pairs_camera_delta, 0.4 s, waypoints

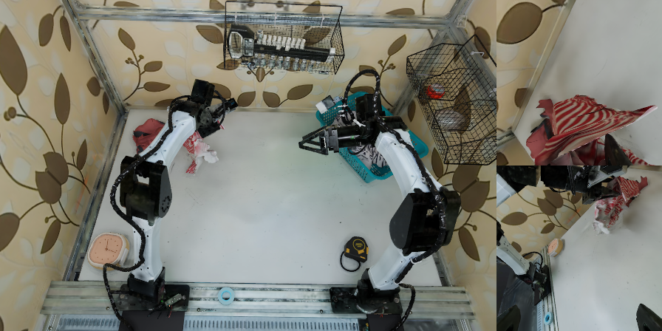R 160 -68 854, -95 9 30, 28 -22 94, 94. L -137 -147 1034, 3 -3 100, 49 87 1, 34. Camera 961, 1 -55 -84

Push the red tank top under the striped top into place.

L: position x=-13 y=-34 z=-14 rotation rx=+7.8 ry=+7.4 rz=+22.8 grip=-34
